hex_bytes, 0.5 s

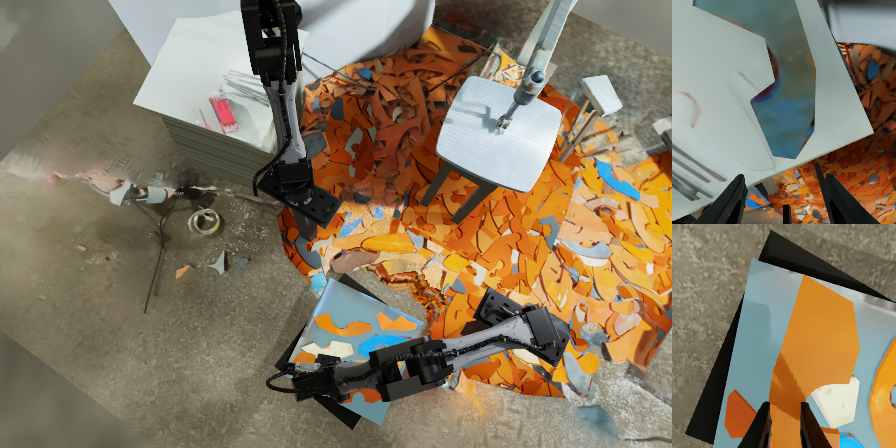R -44 1262 -71, -21 98 4, 17 -1 99, 22. L -139 894 767, 1 100 2, 80 -2 60, 57. Camera 1420, 0 96 28, 100 0 0

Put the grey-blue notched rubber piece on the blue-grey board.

828751908846848745FFF9918128217F081579961A
